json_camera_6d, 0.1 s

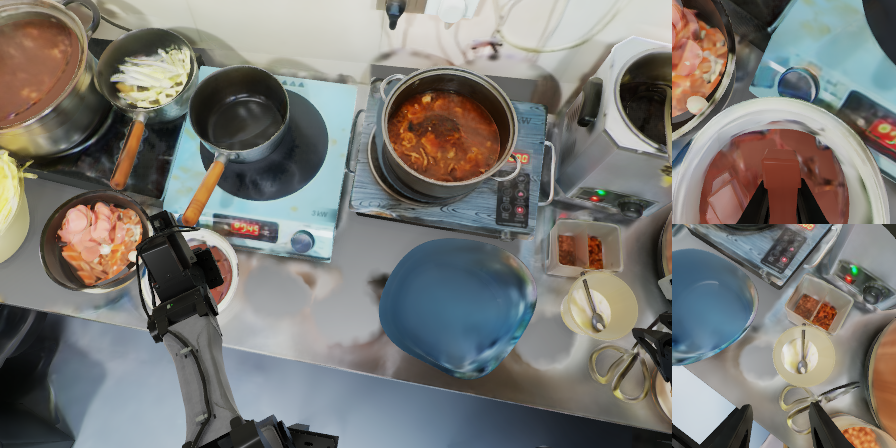R 449 146 758, -23 -22 95, 91 -38 13, 44. L -258 67 943, -23 -23 95, 91 -39 12, 19. Camera 1018, 0 -32 -95
{"right": {"position": [0.449, 0.146, 0.758], "rotation": [-0.334, -0.896, -0.293, 0.913, -0.385, 0.134], "gripper": 0.044}, "left": {"position": [-0.258, 0.067, 0.943], "rotation": [-0.338, -0.892, -0.301, 0.914, -0.387, 0.122], "gripper": 0.019}}

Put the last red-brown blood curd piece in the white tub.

{"right": {"position": [0.449, 0.146, 0.758], "rotation": [-0.335, -0.895, -0.294, 0.913, -0.385, 0.134], "gripper": 0.044}, "left": {"position": [-0.269, 0.063, 0.948], "rotation": [-0.332, -0.881, -0.338, 0.907, -0.396, 0.143], "gripper": 0.018}}
